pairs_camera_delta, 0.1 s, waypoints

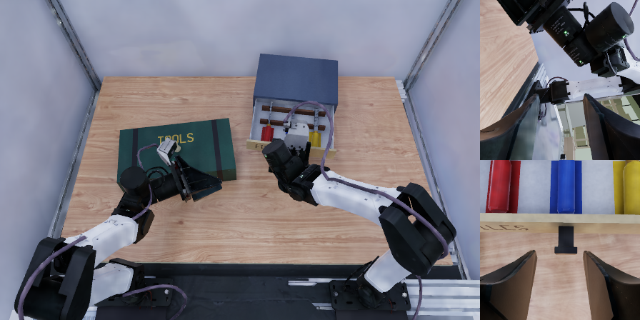R 137 -3 1001, 12 -46 88, 99 11 -7, 49. L -62 56 863, 91 -36 19, 6 -34 -94, 45. Camera 974, -1 -52 -85

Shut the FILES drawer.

R: position x=+4 y=+1 z=+1 rotation rx=+0.0 ry=+1.1 rz=-0.3 grip=-1 | L: position x=+0 y=+0 z=+0 rotation rx=+0.1 ry=+0.1 rz=+0.3 grip=+1
